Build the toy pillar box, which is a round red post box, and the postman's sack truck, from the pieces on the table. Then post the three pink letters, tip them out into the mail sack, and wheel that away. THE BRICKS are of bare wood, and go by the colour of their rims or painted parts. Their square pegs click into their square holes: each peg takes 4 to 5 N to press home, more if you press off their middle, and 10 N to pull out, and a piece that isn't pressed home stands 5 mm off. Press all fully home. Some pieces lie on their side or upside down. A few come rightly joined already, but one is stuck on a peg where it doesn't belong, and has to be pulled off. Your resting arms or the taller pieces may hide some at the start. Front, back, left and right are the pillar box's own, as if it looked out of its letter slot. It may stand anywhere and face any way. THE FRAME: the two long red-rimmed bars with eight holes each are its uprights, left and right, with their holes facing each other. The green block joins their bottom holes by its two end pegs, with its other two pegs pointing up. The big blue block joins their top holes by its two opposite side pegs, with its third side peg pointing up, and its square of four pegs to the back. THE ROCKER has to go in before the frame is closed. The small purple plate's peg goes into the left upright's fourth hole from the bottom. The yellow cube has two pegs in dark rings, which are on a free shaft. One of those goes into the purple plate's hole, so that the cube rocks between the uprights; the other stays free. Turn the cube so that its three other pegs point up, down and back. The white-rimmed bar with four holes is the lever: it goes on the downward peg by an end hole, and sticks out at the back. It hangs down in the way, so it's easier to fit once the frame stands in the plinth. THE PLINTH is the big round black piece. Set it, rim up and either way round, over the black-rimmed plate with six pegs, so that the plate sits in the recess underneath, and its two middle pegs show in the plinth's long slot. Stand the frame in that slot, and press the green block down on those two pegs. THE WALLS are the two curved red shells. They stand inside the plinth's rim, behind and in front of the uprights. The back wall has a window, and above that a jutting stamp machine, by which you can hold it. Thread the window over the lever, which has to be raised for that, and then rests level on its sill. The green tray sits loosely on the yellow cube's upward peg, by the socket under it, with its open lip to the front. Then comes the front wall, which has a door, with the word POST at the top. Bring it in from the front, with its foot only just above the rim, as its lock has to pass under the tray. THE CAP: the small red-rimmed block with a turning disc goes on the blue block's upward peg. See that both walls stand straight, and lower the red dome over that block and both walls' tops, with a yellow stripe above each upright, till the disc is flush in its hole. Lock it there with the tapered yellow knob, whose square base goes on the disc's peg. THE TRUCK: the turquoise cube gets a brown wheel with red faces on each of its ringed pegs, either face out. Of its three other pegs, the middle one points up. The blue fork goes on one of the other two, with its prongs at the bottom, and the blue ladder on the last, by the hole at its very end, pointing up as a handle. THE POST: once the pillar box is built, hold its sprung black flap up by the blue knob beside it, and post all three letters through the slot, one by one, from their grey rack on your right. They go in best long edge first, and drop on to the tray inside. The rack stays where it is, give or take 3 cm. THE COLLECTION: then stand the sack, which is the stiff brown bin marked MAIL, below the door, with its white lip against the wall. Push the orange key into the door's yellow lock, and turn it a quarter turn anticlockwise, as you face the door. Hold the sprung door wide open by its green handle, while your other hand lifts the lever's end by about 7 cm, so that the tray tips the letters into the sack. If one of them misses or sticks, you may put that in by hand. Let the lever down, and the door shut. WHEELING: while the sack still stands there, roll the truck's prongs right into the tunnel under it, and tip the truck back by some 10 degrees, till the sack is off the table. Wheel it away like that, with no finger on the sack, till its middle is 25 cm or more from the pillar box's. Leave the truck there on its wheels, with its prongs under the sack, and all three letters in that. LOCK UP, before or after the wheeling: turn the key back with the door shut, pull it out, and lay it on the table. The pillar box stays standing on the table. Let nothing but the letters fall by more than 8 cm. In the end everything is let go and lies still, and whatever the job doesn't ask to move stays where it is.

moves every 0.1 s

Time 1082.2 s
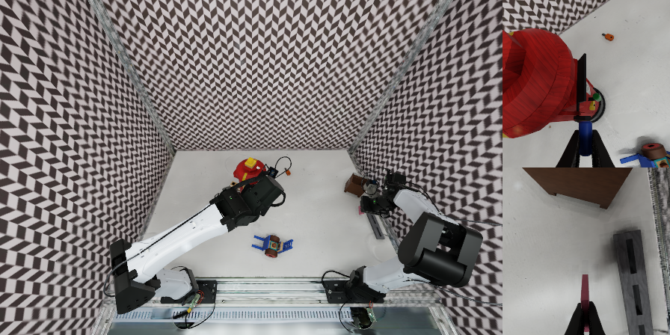C551 R627689337501597525598504482006 L506639330517569570585525454012

R448476569534514514495
R443471567534513518495
R438466559533510522495
R434462553532509525495
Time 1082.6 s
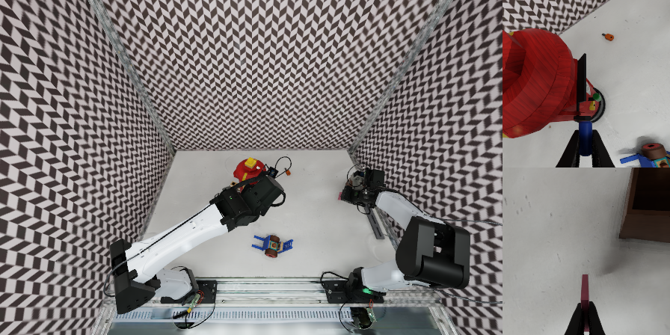C551 R605685355489585551593527475006 L506639330517569570585525454012

R430457544530506528495
R427453539528504530495
R425450529525501532495
R424448522523499534495
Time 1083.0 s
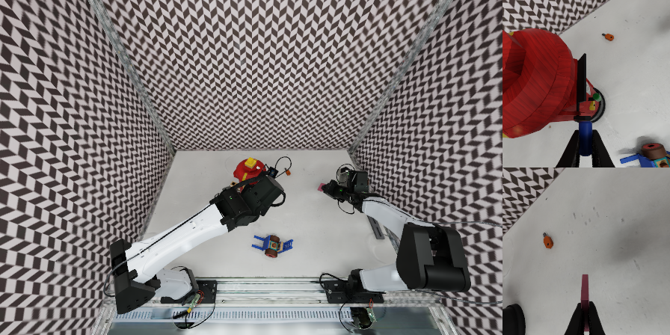C551 R582679362469568566580556480006 L506639330517569570585525454012

R424445511520497535495
R424443504519495536495
R426441495516492537495
R427439488514490537495
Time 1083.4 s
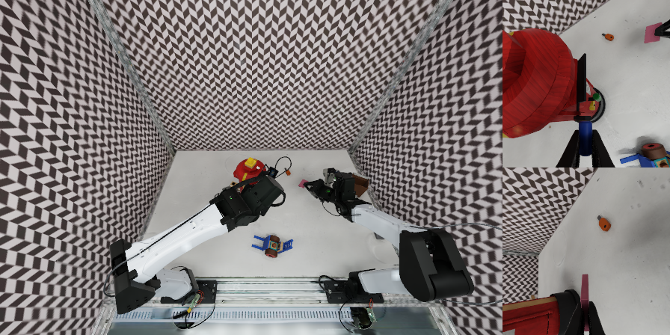C551 R561671361448551569561578488006 L506639330517569570585525454012

R434440481511488536495
R438440475510487534495
R449444473508488531495
R456448472507488528495
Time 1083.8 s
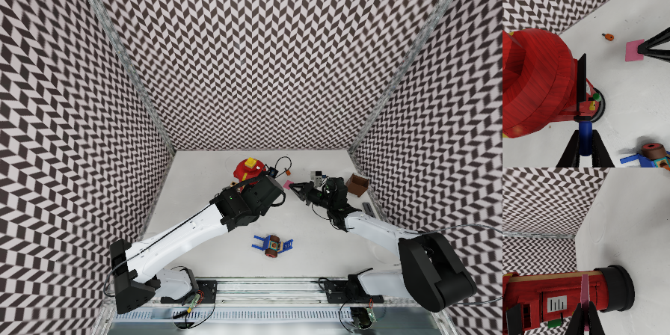C551 R539661352426528561531595494006 L506639330517569570585525454012

R465452474507489524495
R470456475506490521495
R475459477506491518495
R479462478507491516495
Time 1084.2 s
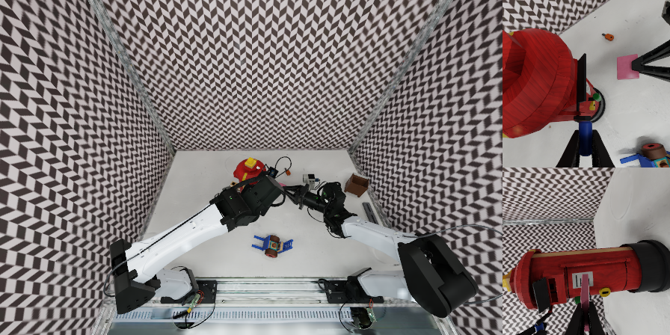C551 R529655345417516553515599494006 L506639330517569570585525454012

R483465480507492514495
R485468482507493512495
R486470485507494511495
R487472488507496509495
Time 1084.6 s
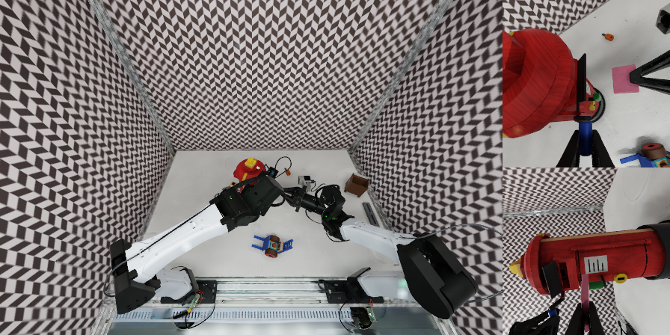C551 R525652341413509548507600493006 L506639330517569570585525454012

R489475493507497507495
R489479498507498506495
R490480502508500505495
R490481504508500504495
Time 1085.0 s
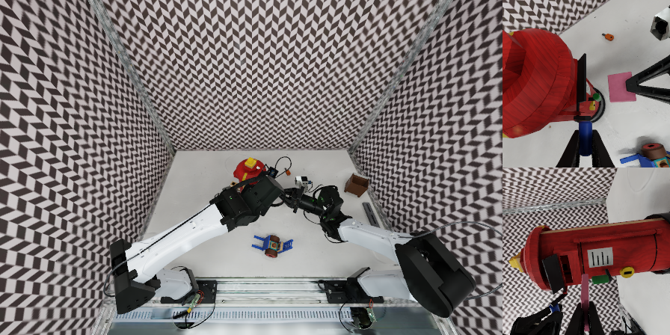C551 R522651339411507544504600492006 L506639330517569570585525454012

R490480505508501504495
R492478507509501504495
R493478507509502504495
R493479507509502504495
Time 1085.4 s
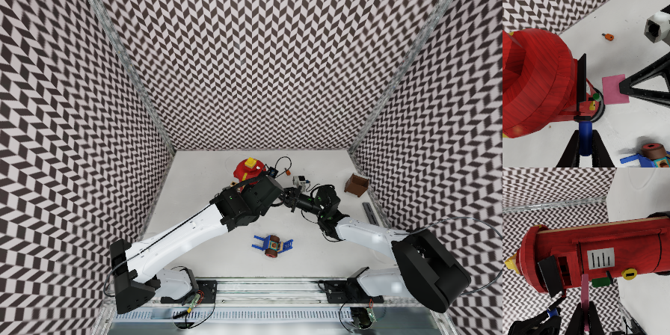C551 R520651339410507544504600492006 L506639330517569570585525454012

R495479506509502504495
R496479505509501504495
R497479505509502504495
R497479504509502504495
